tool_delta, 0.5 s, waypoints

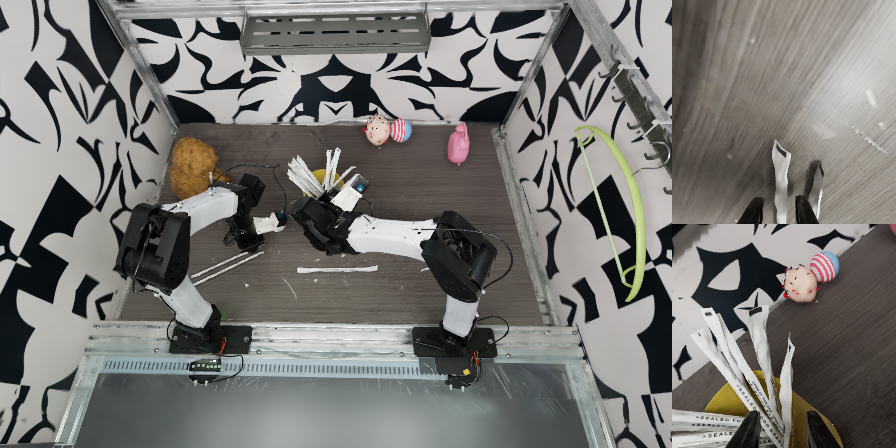R -3 743 529, 20 33 92, 78 52 -35, 28. L -262 894 449, -6 100 -3, 47 1 -88, 20. Camera 917, -2 86 50, 100 2 0

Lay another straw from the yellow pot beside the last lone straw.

R507502524498504502501 L474500448507520472501
